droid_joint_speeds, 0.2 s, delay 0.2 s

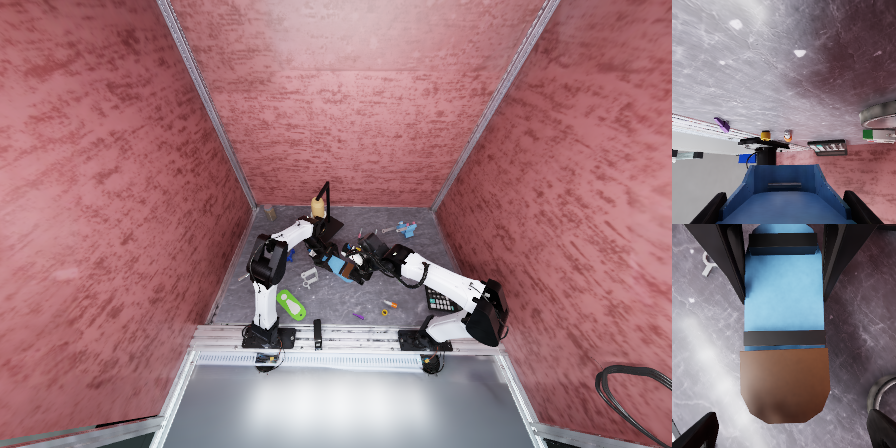R joints 47 82 66 -44 -7 -11, 230 -33 163, 26 43 -86, 86 -50 1, 88. L joints -23 115 87 -69 45 -80, 278 56 108, -36 -62 -70, 87 -50 0, 68. Camera -130 52 873, 64 0 -77, 1 -100 1

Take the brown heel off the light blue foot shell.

[0.00, 0.00, 0.00, 0.00, 0.00, 0.00, 0.06, 0.00, 0.00, 0.00, 0.00, 0.00, 0.00, 0.71]
